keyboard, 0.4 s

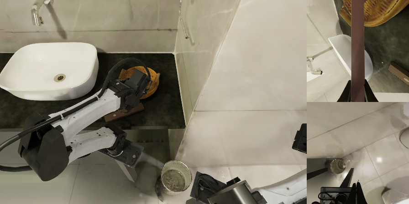R 401 438 169, 21 87 45, 91 0 -41, 0. L -172 561 455, -51 51 69, 0 80 -60, 17. Camera 705, 0 83 56, 100 0 0

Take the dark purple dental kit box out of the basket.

L> d26 f3 w40 k2 e2 j1 x15
